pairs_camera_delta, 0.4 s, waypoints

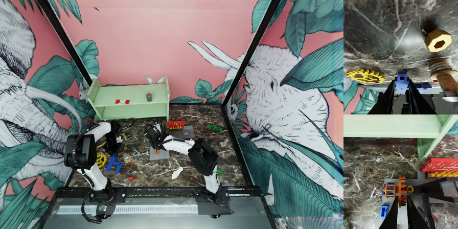R -100 138 910, -11 -14 99, 99 -8 9, 14. L -385 272 851, -8 88 47, 99 13 -8, 25. Camera 891, 2 -63 -77

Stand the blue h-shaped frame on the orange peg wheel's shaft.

R: rotation rx=+0.0 ry=+0.0 rz=+0.0 grip=-14 | L: position x=+0 y=-3 z=-10 rotation rx=-0.2 ry=+0.0 rz=+0.0 grip=-25
